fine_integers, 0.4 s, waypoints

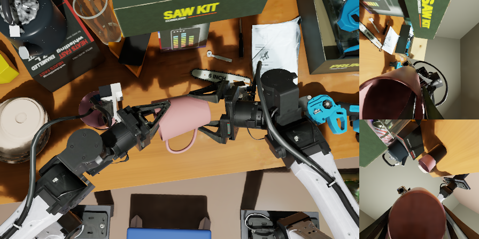R 279 -36 283, 14 93 -35, -65 -18 -74, 80. L 270 34 327, 64 -75 -15, 18 -4 98, 10. Camera 109 -3 954, 22 1 -98, 3 -100 0
27891,-3604,28347,-17816,7707,3492,7961,27007,3390,32672,15984,6944,4372,967

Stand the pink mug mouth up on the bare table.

27814,-3590,28268,-17844,7693,3543,9180,26989,3436,32696,15954,6954,4381,0
